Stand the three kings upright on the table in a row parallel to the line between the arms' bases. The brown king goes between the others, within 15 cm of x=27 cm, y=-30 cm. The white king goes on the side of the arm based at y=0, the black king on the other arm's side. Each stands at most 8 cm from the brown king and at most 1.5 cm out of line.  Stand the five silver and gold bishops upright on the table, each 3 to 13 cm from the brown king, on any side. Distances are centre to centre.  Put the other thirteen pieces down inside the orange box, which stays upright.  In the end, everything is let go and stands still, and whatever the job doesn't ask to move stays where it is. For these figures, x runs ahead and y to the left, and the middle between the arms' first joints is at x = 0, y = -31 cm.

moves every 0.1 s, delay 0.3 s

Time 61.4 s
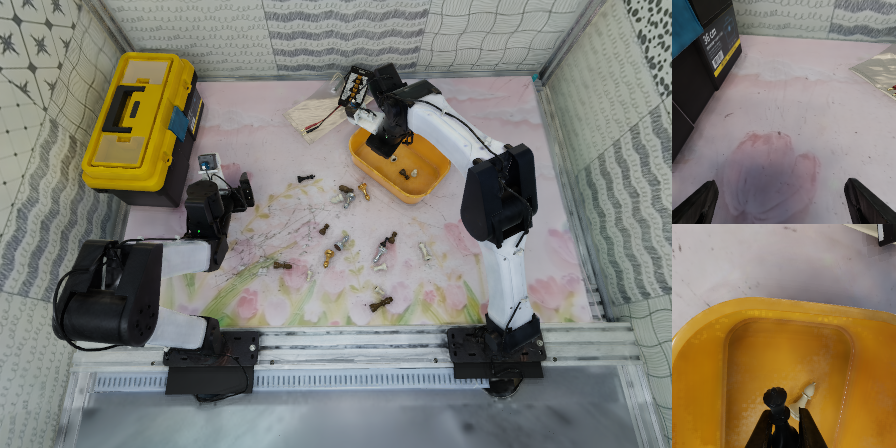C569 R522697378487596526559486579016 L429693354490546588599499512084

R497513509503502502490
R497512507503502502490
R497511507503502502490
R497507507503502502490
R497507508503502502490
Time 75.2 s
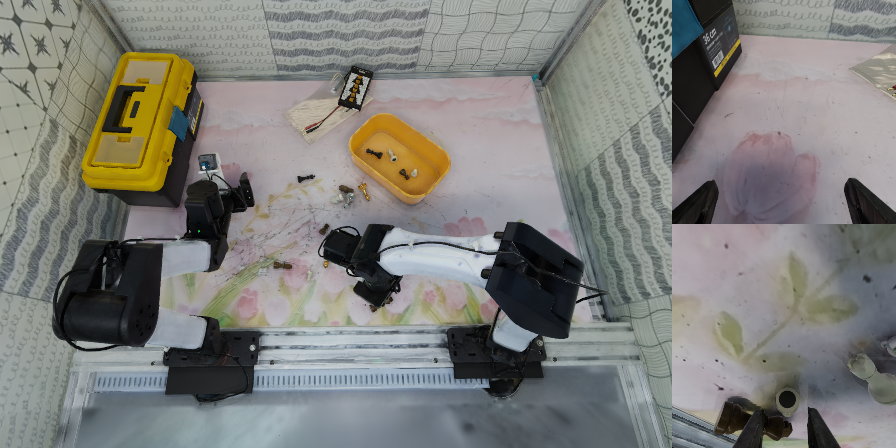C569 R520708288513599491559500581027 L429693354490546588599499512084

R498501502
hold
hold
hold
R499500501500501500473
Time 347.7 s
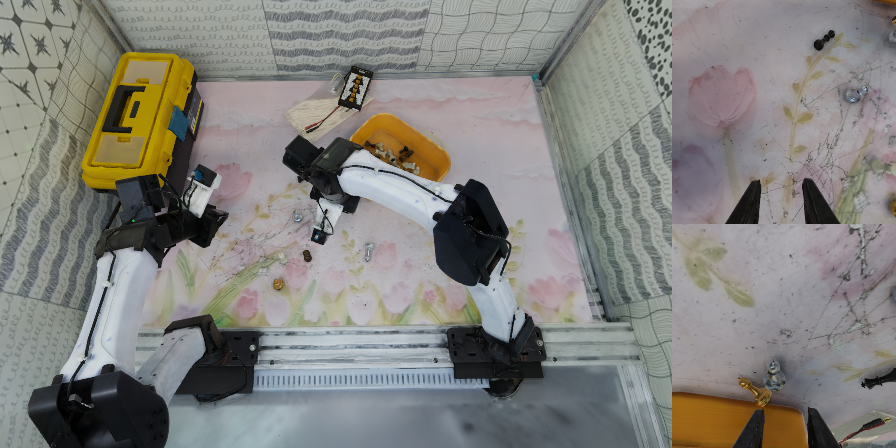C569 R497695342508597522409499541027 L432680325530579554588498453027

R505516506496504500500
R504515506496504500500
R502515505497503500500
R500517503498503500500
R500516502
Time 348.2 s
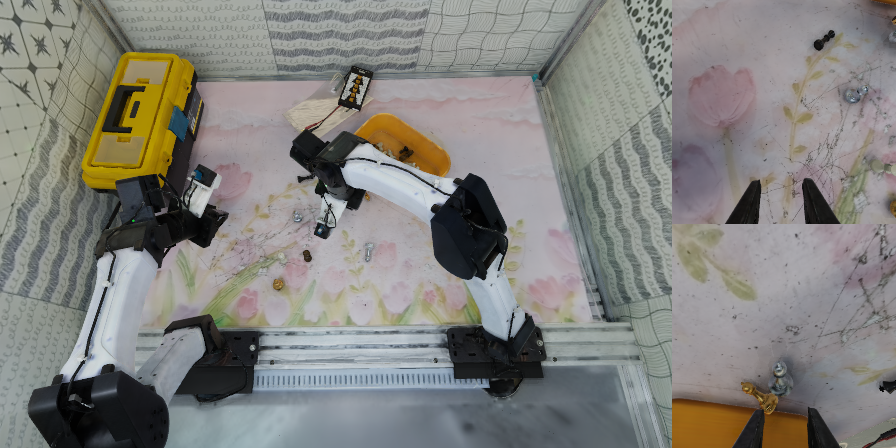C569 R499697343509598519410500543027 L432680325530579554588498453027

R500514502
R501514501
R502514500497501499500
R502514500497501499500
R502514500497501499500
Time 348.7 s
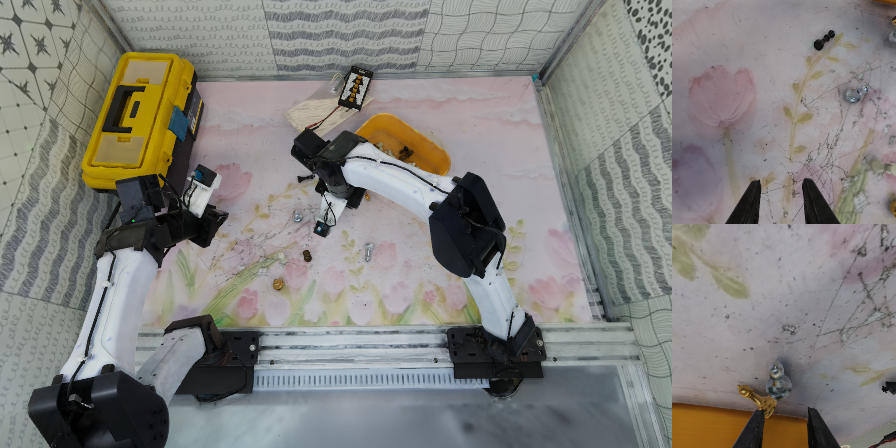C569 R499698344508598519410499544027 L432680325530579554588498453027

R502514500497501499500
R503514500497501499500
R502514500497501499500
R503512500
R502509500
R502508500
R502508500
R502508500
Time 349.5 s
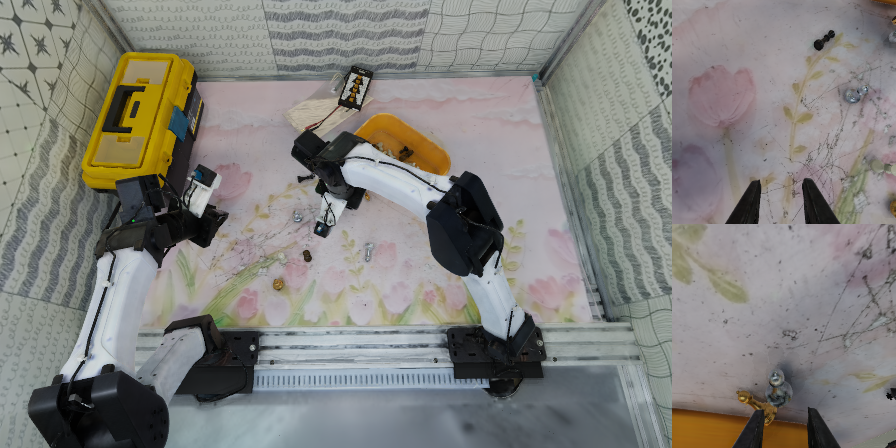C569 R499700344508598518411500545027 L432680325530579554588498453027

R502508500
R502508500
R502507500
R502505500
R501503499
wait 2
R502508499500498499500
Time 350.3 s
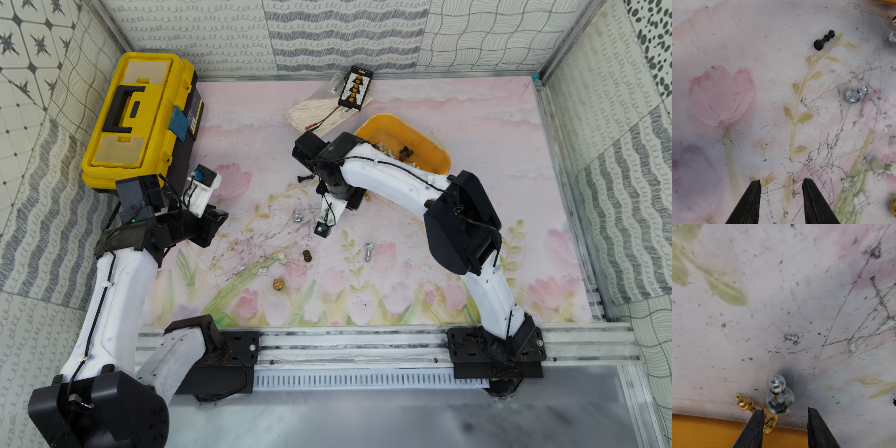C569 R499701344509598516411501545027 L432680325530579554588498453027

R504513499500497499500
R504515499500496500500
R503512502501496500500
R500505504502496501500
R498502504502497502500
R498503503501498501500
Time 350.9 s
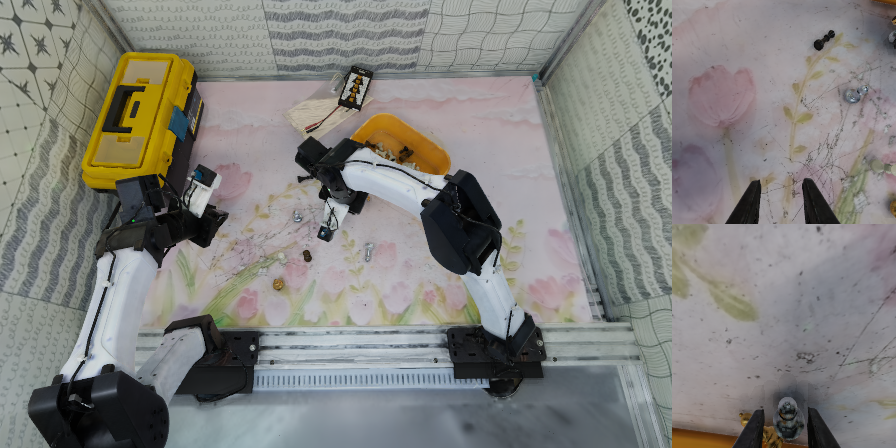C569 R501707343511598515410503544027 L432680325530579554588498453027

R499504502
R499503502
R500505501
R500507500
R501505500
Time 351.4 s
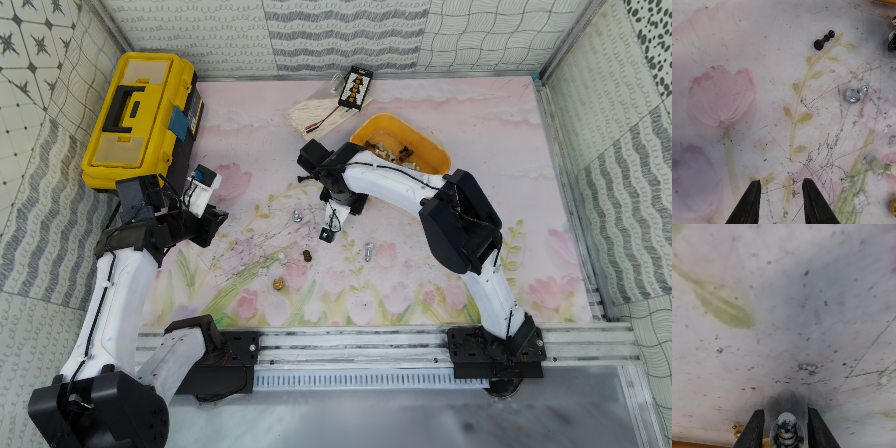C569 R500708344509598517409501542027 L432680325530579554588498453027

R501504500
hold
hold
hold
hold
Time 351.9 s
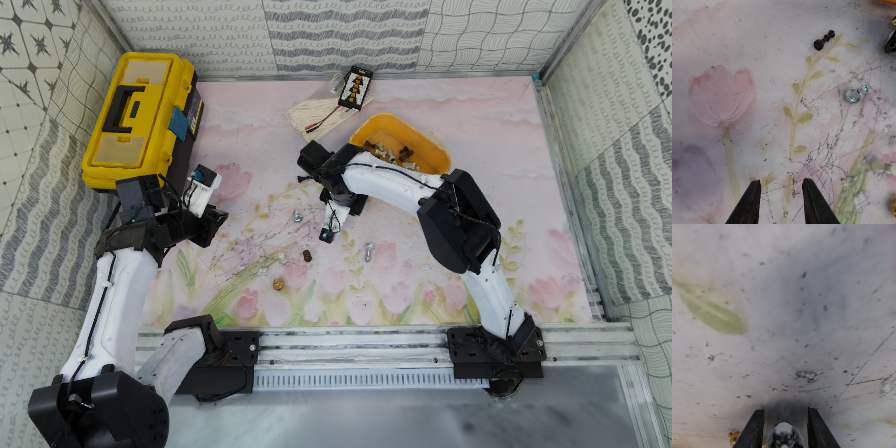C569 R500710344509598517409501542027 L432680325530579554588498453027

R501501500500499500473
R500500500500499500473
R501500499500499500488
R501500499500500500489
R501500499500500500489
hold
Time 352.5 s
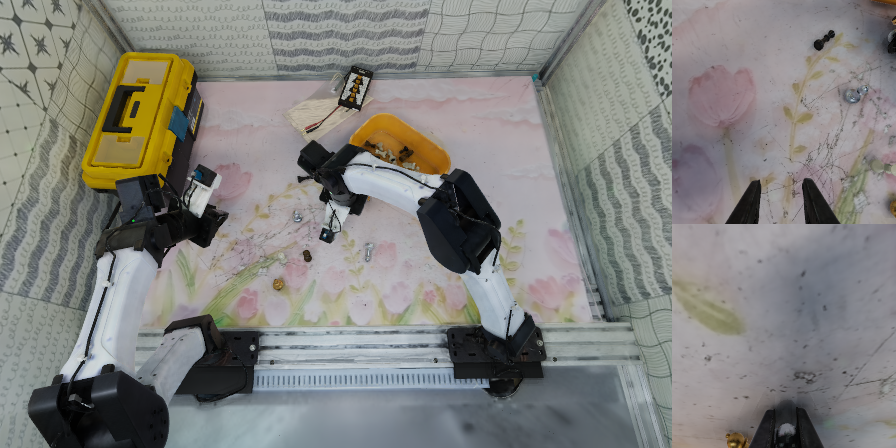C569 R500710344508598517409501541013 L432680325530579554588498453027

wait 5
R502500499
hold
R501492499
R501484499
R500469497498502502490
R498454496496504505490
R492453496493508512490
R489458494491511517490
R489467490489514519490
R487472489488514521490
R483474489488515522490
